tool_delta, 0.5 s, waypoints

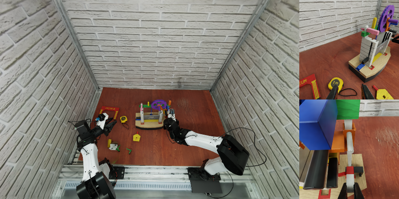R 155 785 440, -3 49 87, 100 0 4, 10. L -227 705 376, 63 22 74, 76 -1 -65, 34. Camera 915, 1 79 62, 100 -2 0

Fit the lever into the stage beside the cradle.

R503500507500500501490 L500500500500500500499
